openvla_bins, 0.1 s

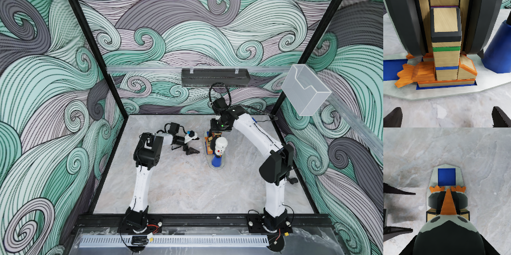R 148 4 876, -5 22 97, 100 -2 6, 57. L 37 115 1002, 94 23 26, -1 75 -66, 98. Camera 869, 0 -66 -75

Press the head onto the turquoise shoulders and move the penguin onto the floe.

128 128 128 128 128 128 58 128 128 128 128 128 128 255
